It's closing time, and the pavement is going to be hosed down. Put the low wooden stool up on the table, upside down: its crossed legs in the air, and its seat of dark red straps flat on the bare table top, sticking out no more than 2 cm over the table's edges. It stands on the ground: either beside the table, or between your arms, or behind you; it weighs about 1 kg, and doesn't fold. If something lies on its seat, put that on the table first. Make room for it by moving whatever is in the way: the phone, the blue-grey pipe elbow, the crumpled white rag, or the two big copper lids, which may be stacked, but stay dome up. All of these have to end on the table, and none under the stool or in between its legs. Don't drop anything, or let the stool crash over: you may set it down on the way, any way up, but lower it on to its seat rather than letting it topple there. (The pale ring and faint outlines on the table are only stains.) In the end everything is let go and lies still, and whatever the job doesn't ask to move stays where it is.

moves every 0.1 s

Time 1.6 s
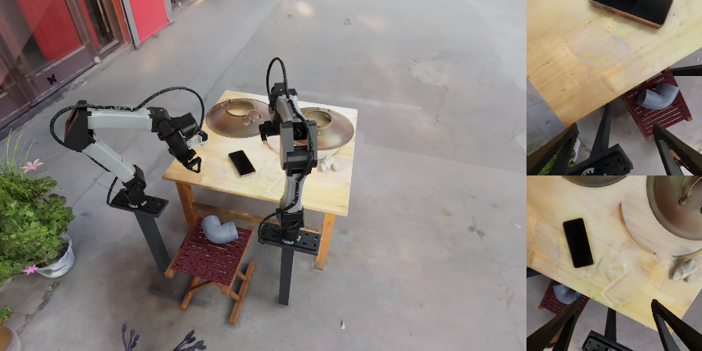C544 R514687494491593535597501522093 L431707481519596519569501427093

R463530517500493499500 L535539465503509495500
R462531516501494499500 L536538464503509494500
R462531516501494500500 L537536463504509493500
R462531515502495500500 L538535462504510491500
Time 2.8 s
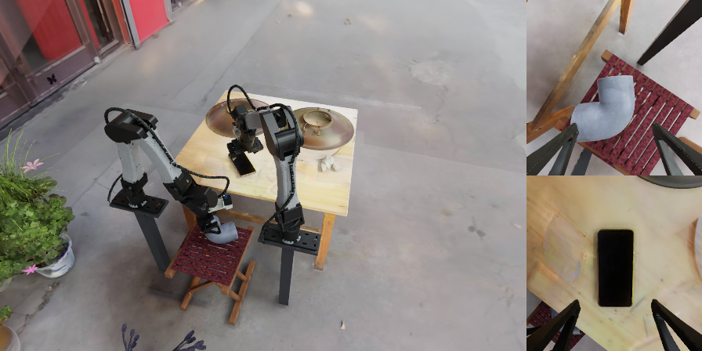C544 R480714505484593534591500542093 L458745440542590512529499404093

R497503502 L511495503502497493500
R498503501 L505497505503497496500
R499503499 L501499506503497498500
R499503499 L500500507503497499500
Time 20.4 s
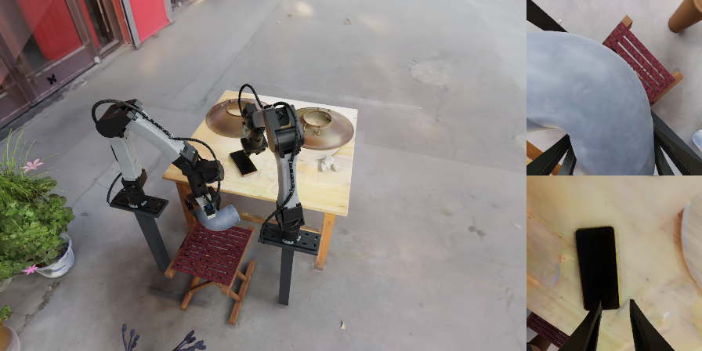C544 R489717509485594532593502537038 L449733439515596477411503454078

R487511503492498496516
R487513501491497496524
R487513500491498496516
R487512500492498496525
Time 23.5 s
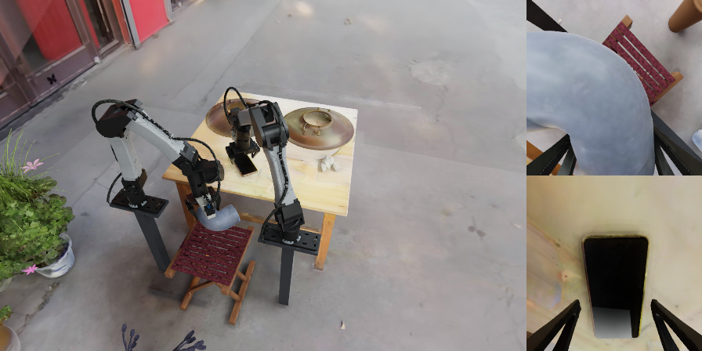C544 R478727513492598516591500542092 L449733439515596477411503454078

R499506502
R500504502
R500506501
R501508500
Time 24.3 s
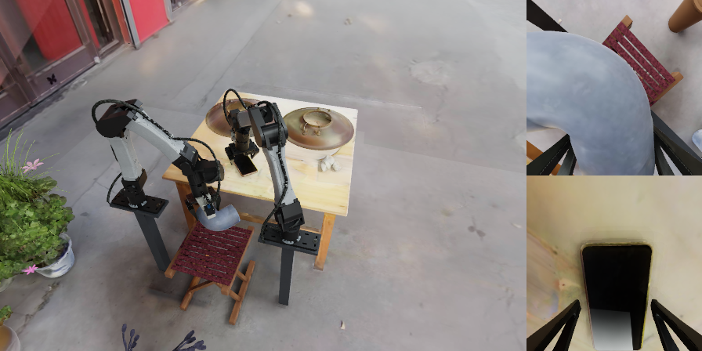C544 R477730515491598518591501542092 L449733439515596477411503454078

R503511494
R503511495
R503510495
R503509494
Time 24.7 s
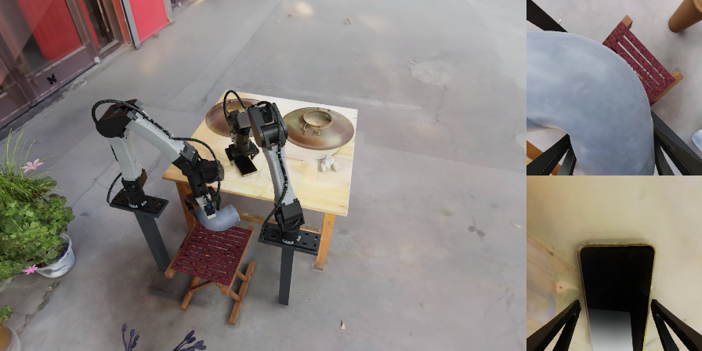C544 R477731515491598518591501542092 L449733439515596477411503454078

R504507494
R504507494
R504506494
R504506494
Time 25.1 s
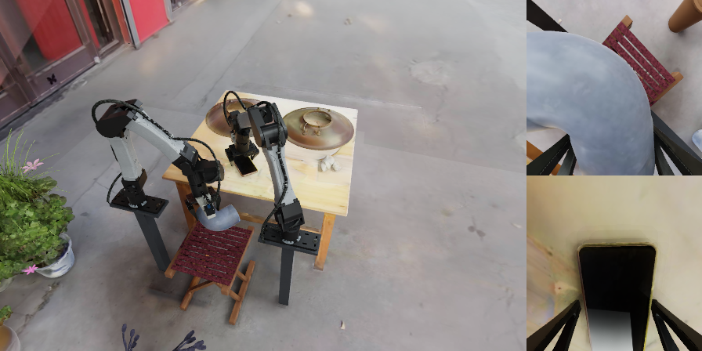C544 R477732515491598518591500542092 L449733439515596477411503454078

R503505494
R500500500500500500500
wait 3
R500500500500500500460
R500500500500500500460
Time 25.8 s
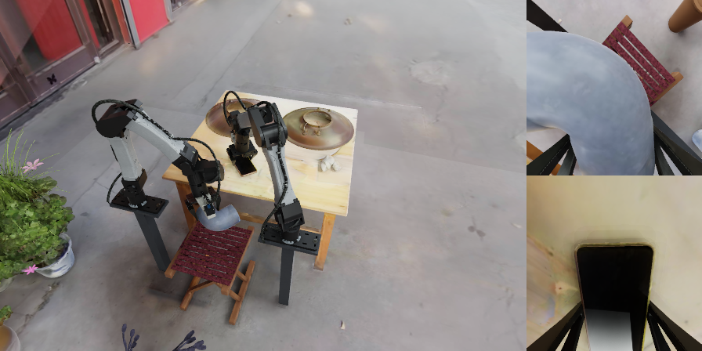C544 R477732515491598518591501542077 L449733439515596477411503454078

R500495499500500500460
R501490499500500500460
R501483500500500500460
R500477500
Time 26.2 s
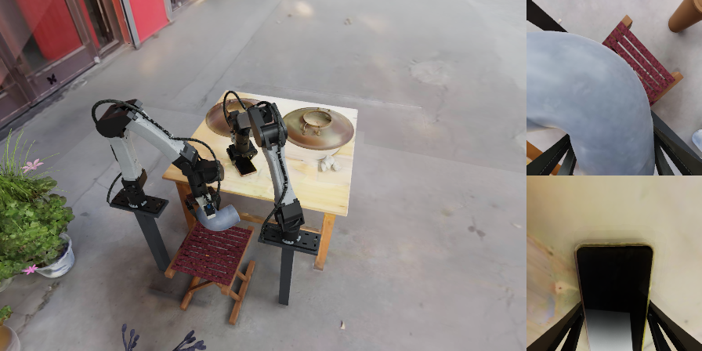C544 R477731514492598517591500542077 L448733439515596477411503454078

R500472501
R499468503
R498470505503500501490
R498473506504500502490
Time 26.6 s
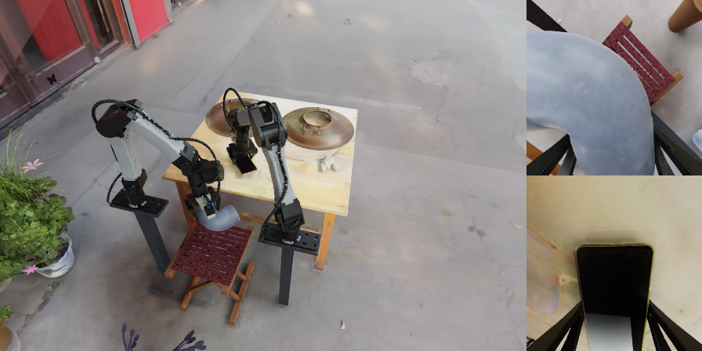C544 R478729513493599514591500542077 L448733439515596477411503454078

R498476506504500502490
R497477507505500502490
R497477508505500502490
R497477508506500503490
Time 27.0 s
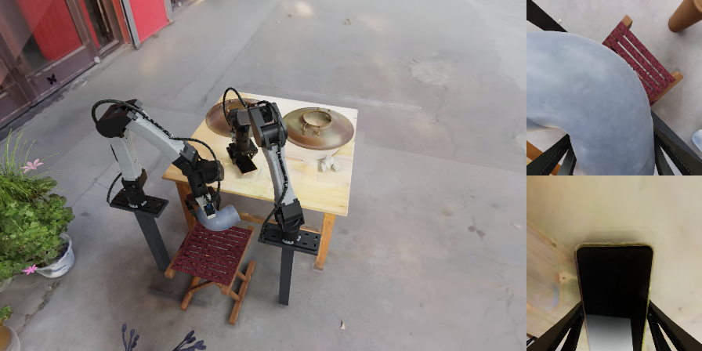C544 R478728513493599513591500542077 L448733439515596477411503454078

R497478508506500503490
R498482506505500502490
R498488505503500501490
R499496503
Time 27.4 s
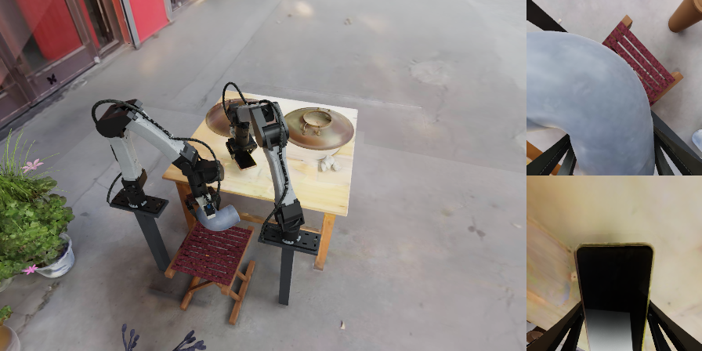C544 R477723515491598518591500542077 L448733439515596477411503454078

hold
R501503498
R501503498
R501503499
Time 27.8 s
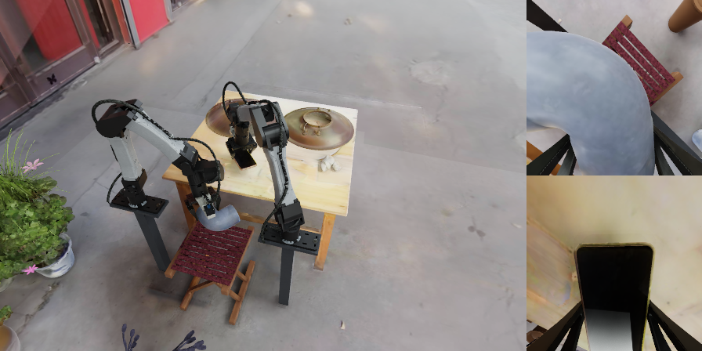C544 R477723515491598518591500542077 L448733439515596477411503454078

R501503499
R501503499
R501503499
R501503499
R501503499
R501503499
R501503498
R501503499
R501503498
R501503498
R501503498
R500502499
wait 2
R512501491500502500490 L506497503499498499490
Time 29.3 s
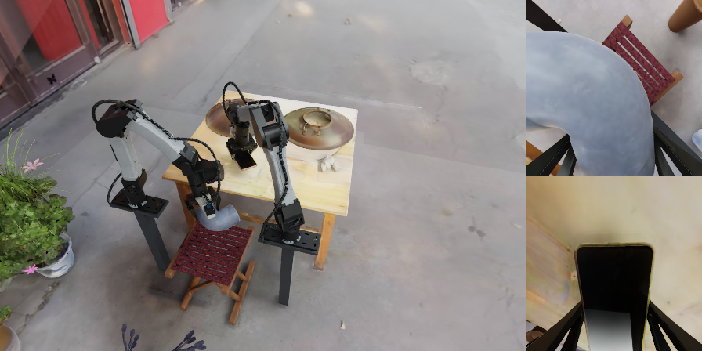C544 R477723515492598518591500542077 L448733439515596477411503454078

R524501483500504500490 L512493505499495499490
R542498471500507500490 L521489508499492499490
R553487470503510502490 L530483512499488499490
R559481474506512503490 L536479515500486498490
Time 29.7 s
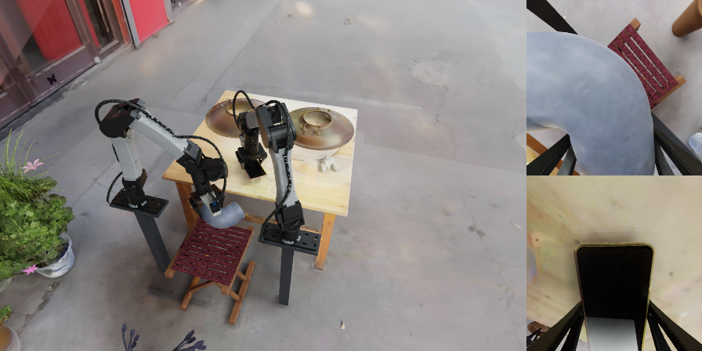C544 R491726502495599512593500536077 L454731441516596478415503448078

R560482475507512503490 L535479517500485499490
R559488474506510502490 L532482518500485500490
R560493472504510501490 L531484519500485501490
R561495472503509501490 L531484520500484501490
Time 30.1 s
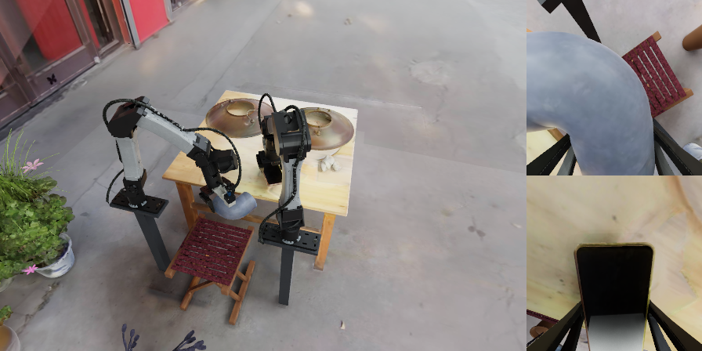C544 R512724491497599515598499522077 L464726445520596480423503436078

R562495472503509501490 L533483521500484501490
R563495473503508501490 L537482524500482501490
R563496473503507501490 L540482527501480501490
R563498474502506501490 L544482531501478501490
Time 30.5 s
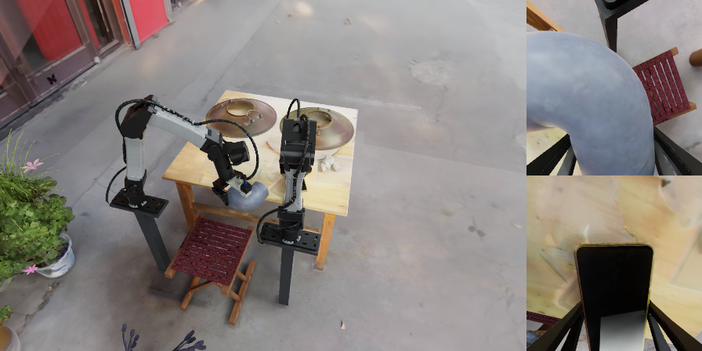C544 R535723481501599517600498507077 L476722452522596483435502424078

R563500473502505501490 L547483534500476501490
R562501475502505502490 L549484538500473502490
R562501476502504502490 L549486540500472502490
R552504481502502501490 L546488541500470502490
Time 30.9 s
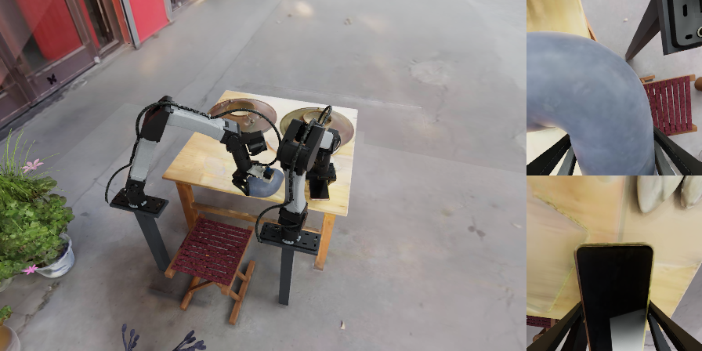C544 R556724472503599516600498495077 L491719461525596487453501412078

R544509487502500501490 L543490541500470503490
R529512497503498501490 L539492542499469503490
R519513504504497501490 L536494543500469503490
R510510509505497501490 L527499539500471503490
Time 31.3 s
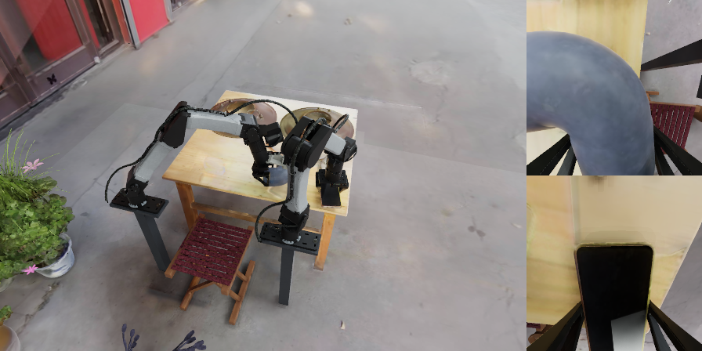C544 R567728466503599514600498493077 L507717472526596493480499402078

R505510509504498501490 L520503535500473503490
R501509507503499502490 L511512526501479503490
R499509504503500502490 L507517520501484502490
R498507502502500503490 L503519514502490501490
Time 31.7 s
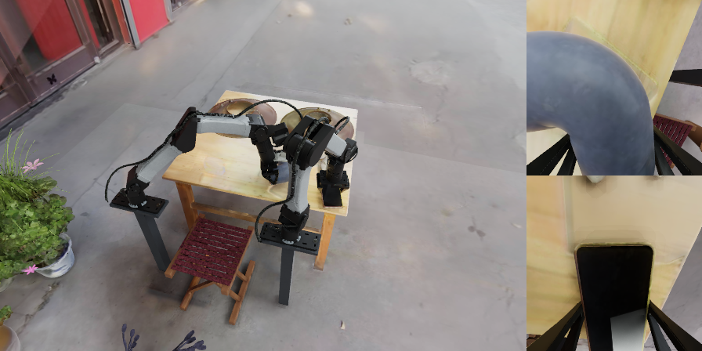C544 R569730468504599516600497494077 L513721479524597497501497400078

R498505502502500503490 L504518512503494499490
R498503502502500503490 L505514511503496498490
R498503502502500503490 L506510511504497498490
R498503502502501503490 L504507510503497498490
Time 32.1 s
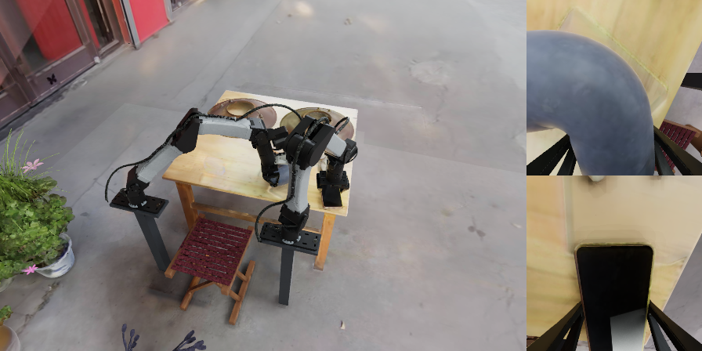C544 R568731468504598517600497495077 L513726480524597498505497400078

R498503501501501503490 L502506509502498499490
R498502501 L501506508
R498502500 L500506508
L500506508
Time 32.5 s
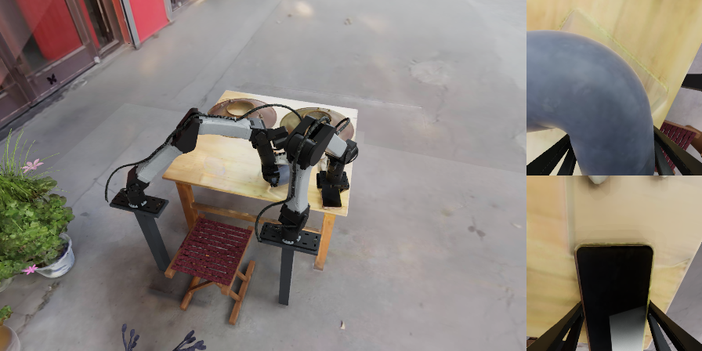C544 R568731468502598518600499495077 L513726480525597499505497400078

L500506508502498500490
L500506508502498500490
L500506509502498500490
L500506508502498500490
L501506508
R500499499500500500516 L500503505502498500515
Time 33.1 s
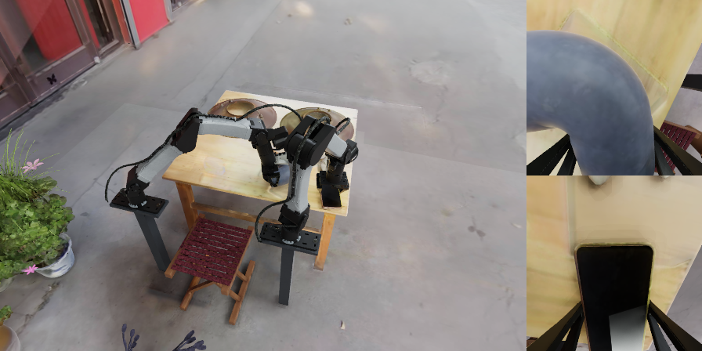C544 R568731469502598518600499495077 L513726480525597499505497400078

R500498499500500500516 L500500502502498500515
R500492499500500500515 L499491502502499500514
R500485498 L496480502
R500475498 L494468502
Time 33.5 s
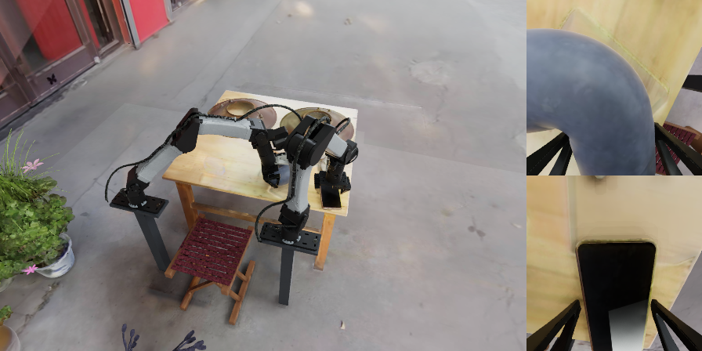C544 R567731468501599517600500494092 L514726480525597499506497400092

R501465499 L493456503
R499458497500494498500 L487450505501499502500
R495457493498490498500 L479448508500498503500
R489457487493480499500 L466455512499497506500
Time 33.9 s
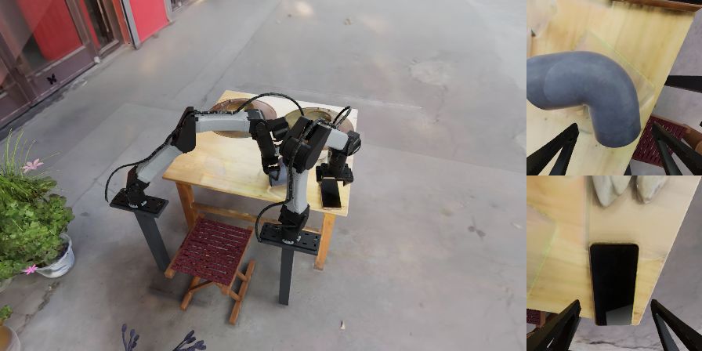C544 R568720468501598518600499499092 L513715482525597499507497400092

R485457482490472498500 L456462516497497508500
R482457478487465497500 L449468521496496510500
R478458476485460497500 L444474522495496510500
R469463479483457495500 L440482523494496511500
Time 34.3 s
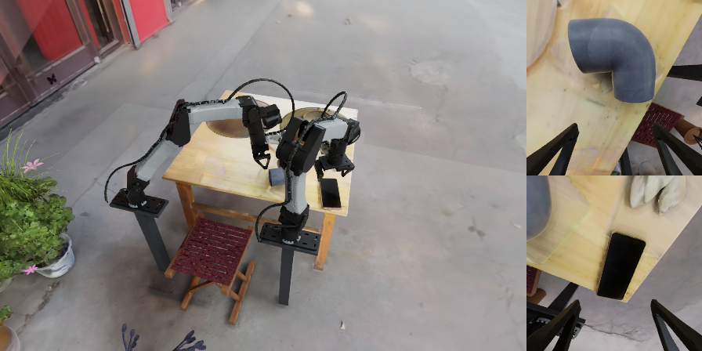C544 R564708465500600509596497529092 L500708490517598497514494401092

R462468483482456493500 L438485522493496511500
R451477489482455490500 L441484523493495509500
R448482493482457488500 L442484522494495507500
R448488495483458485500 L442483522494495506500
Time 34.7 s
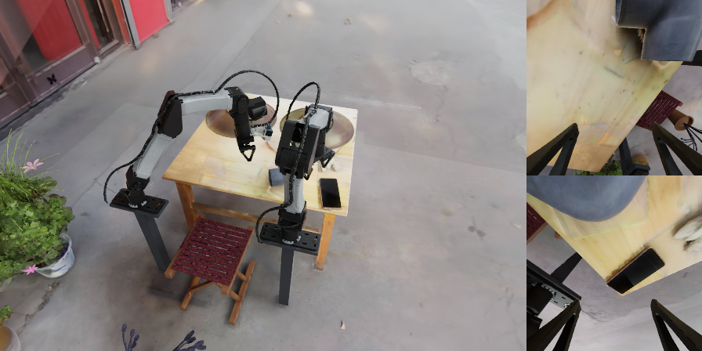C544 R547702466508600495571498570092 L483707499509599491524489403092

R451490496484460483500 L443483521494495505500
R453492495486461481500 L444483522495494504500
R455493495488462480500 L444484521495493504500
R456496494489463479500 L443485520495493504500
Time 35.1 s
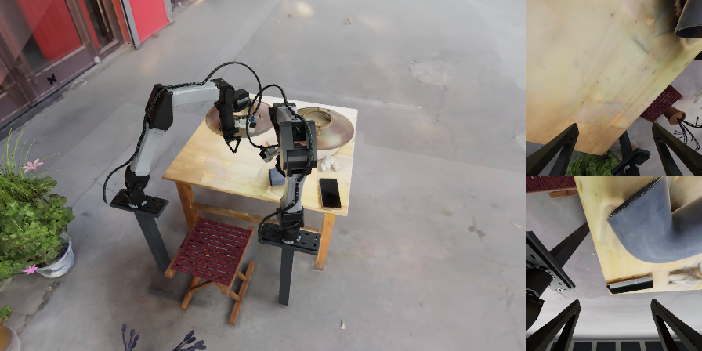C544 R527702466526596491530501595092 L466705509506599487534486407092

R457497494490464479500 L444485519495493503500
R457498492492464479500 L444486518496493502500
R457498490493464478500 L444486517496492502500
R457499486495463478500 L444486516497492501500
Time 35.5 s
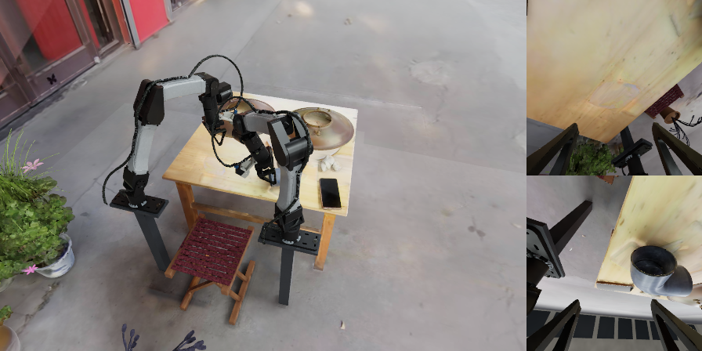C544 R511704465543590497493507600092 L452704517506599485545484412092

R456500483496462478500 L445487516497492501500
R457502478497462477500 L444488514497491500500
R458503476498462477500 L445488514498491500500
R460506470499462476500 L445488513499491499500
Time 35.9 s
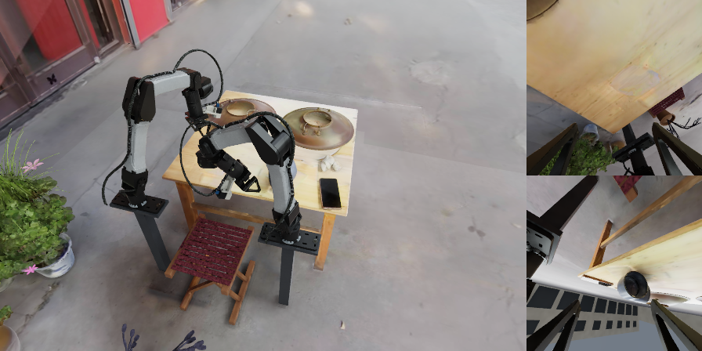C544 R490710456558580518449518584092 L432703527508599485558483420092

R462507467500462476500 L446488513500491499500
R467508461500462475500 L447488512500491499500
R470509458501462475500 L448489513501491499500
R477511454502462474500 L448490512502491498500
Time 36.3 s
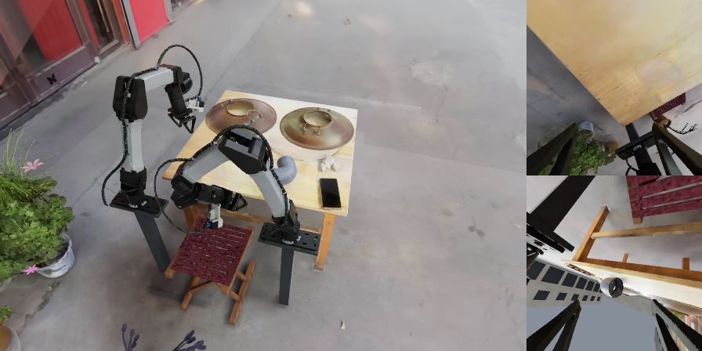C544 R476717440560568542424533556092 L415702534511599487569483430092

R482512451503462474500 L447490511503491498500
R490514449505462472500 L447490511504491498500
R495515449506462471500 L448489512505491498500
R504516450507462470500 L449490511505491499500
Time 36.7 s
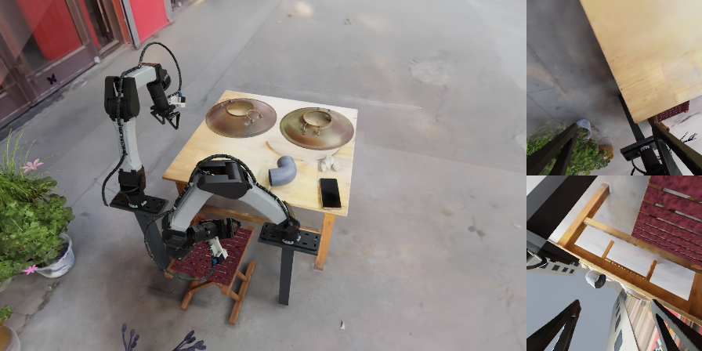C544 R471728421551553568417550524092 L396701540514599493579485440092

R510516452508462468500 L449490511506491499500
R517517456510463467500 L449490510507491499500
R520518460512464466500 L448489511508491499500
R524520468514465465500 L448488511508491499500
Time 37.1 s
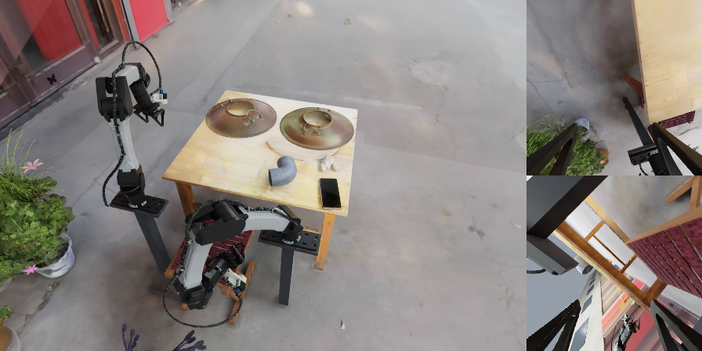C544 R476740404531536588428569497092 L378701545514599501587488452092

R525521473516466465500 L449488511509492500500
R523523481518466465500 L449487512510493500500
R519526487519466466500 L449488514511493500500
R510530495520465466500 L448489514511493500500
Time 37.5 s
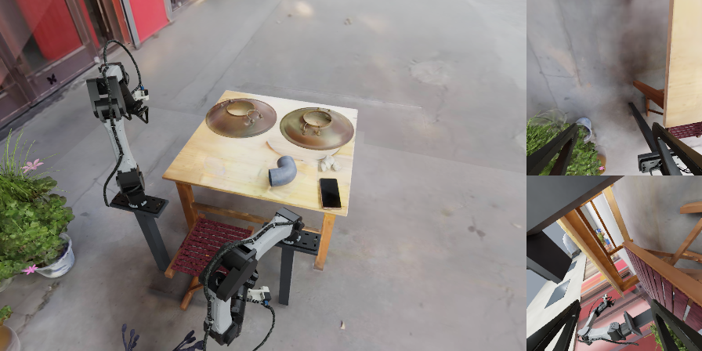C544 R484753396506517598454588488092 L360699548513598512592493462092

R502534499521464467500 L448491515510493501500
R490539503520463469500 L453494514509495501500
R481541504520462470500 L457496513509496501500
R474536503518465473500 L464496511508497500500
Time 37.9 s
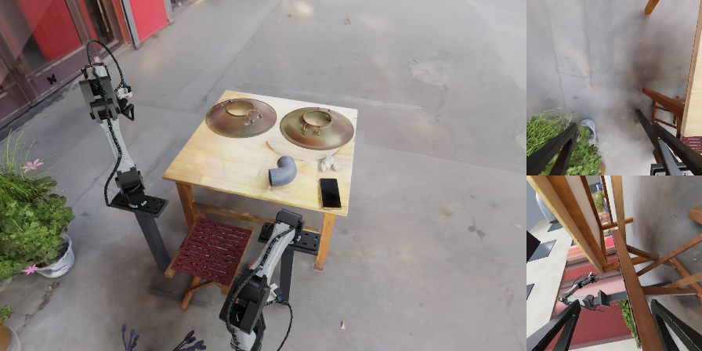C544 R485771398475504597481598491092 L344698551509597522596497471092

R471531501516467476500 L468495510507497500500
R476514498513476482500 L480495509505499500500
R483500496511484487500 L492496506503501500500
R490492495509490491500 L500497504502503499500
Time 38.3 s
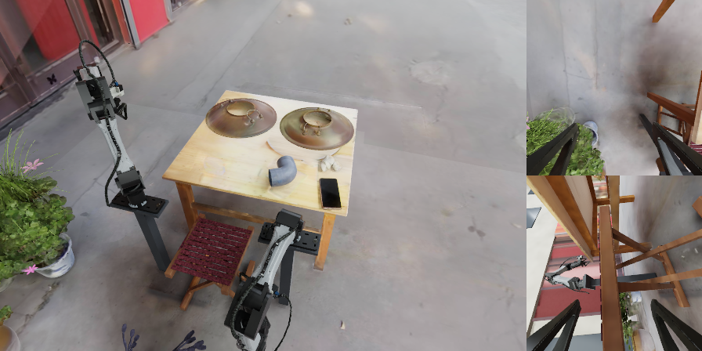C544 R480779399458504591494600493092 L337698552507596527597500475092

R493490495509493493500 L502497503501503499500
R495489497509494494500 L502498502
R496488498509495494500 L501498502
R498488500509496494500 L501498501
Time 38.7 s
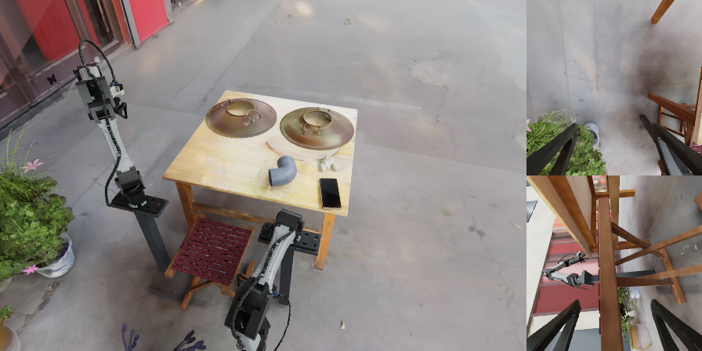C544 R478779397454504589496600494092 L337697553508596528596500473092

R500489501508497495500
R501491502507498496500 L502501498
R501494502504500498500 L501501497
R501497501 L501501498
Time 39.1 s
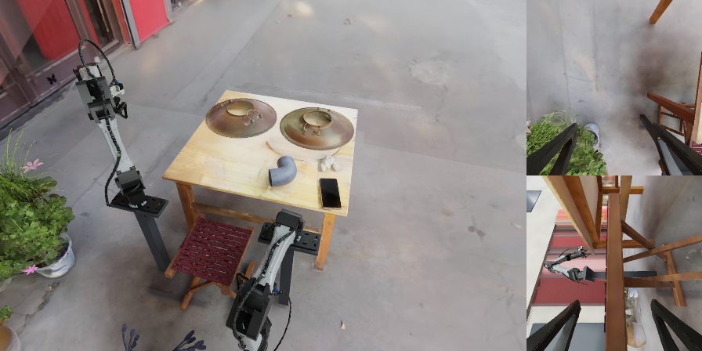C544 R478777397452500588500600501092 L337697553509596528596499472092

hold
hold
hold
hold
R499500507499499501500
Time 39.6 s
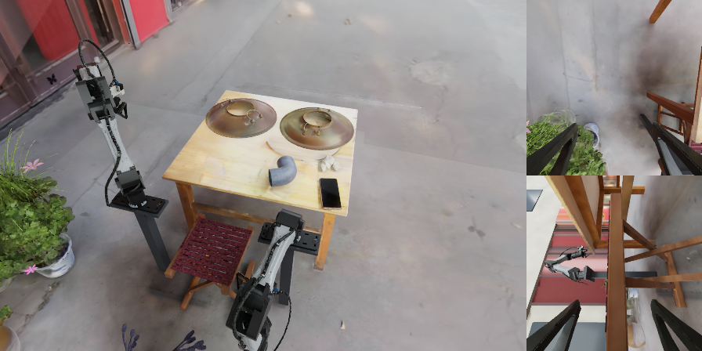C544 R478776398452499588501600502092 L337697553509596528596499472092

R498500515499497501500
R496501524499495501500
R492504528496493502500
R489507530493492503496
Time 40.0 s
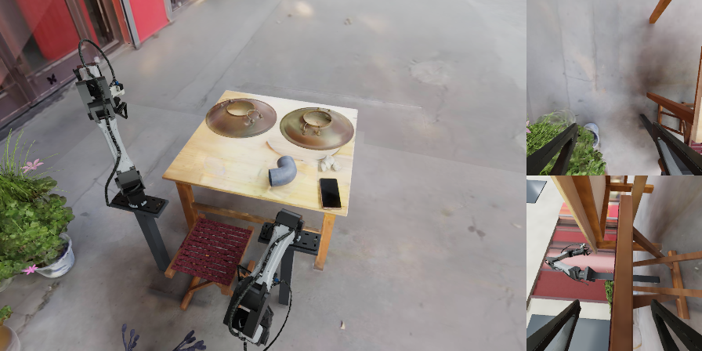C544 R478774406448495586504600508092 L337697553509596528596499472092

R488508531492490504500
R487509527491490504484
R485510523491489505486
R485510518492491505491
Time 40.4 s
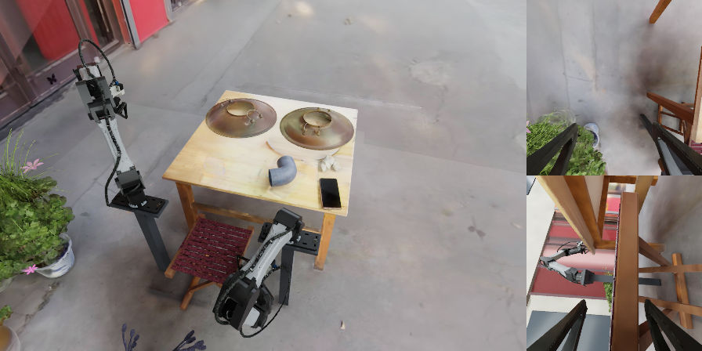C544 R477774416444497583505600507076 L337697553509596528596499472092

R486510515493492505500
R489508511494493504500
R491506510494494504500
R493505506495495504460
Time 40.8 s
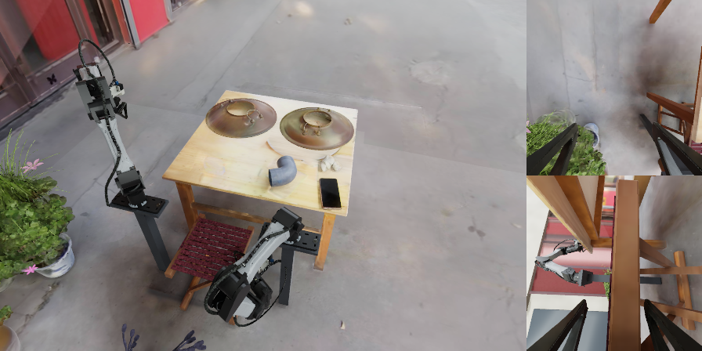C544 R474775421440498580504600505075 L337697553509596528596499472092

R493505503495496504460
R494505500495497504460
R496502499498498502464
R496499499500498501470
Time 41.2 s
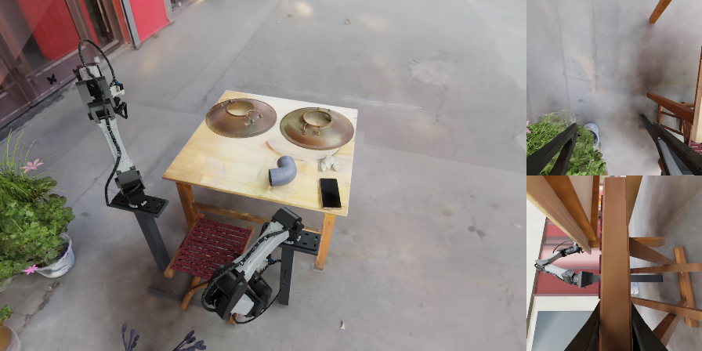C544 R473776423439500579501600501030 L337697553509596528596499472092

R496499499500498501470
R496499499500498501470
R496498498
R497494497
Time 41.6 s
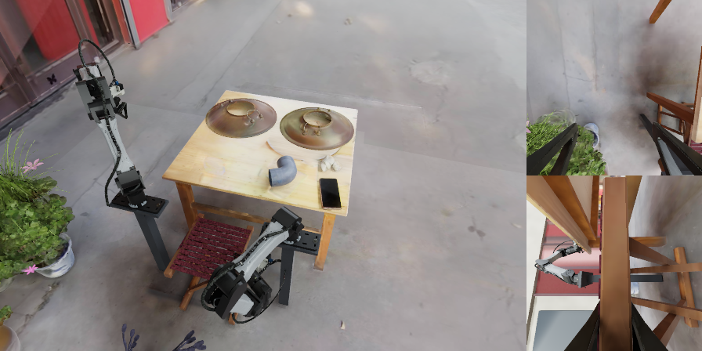C544 R473776423439499579500600501030 L337697553509596528596499472092

R497489495
R496481492
R495473489
R494466484
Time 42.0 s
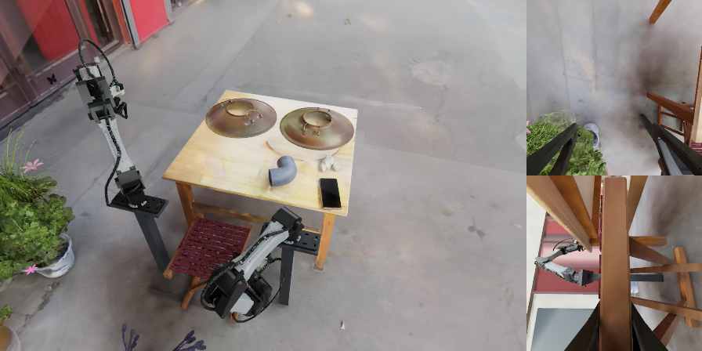C544 R472774422437499578502600503030 L337697553509596528596499472092

R493463479
R494466478498501502490
R496468480498502503490
R499476488498503502490
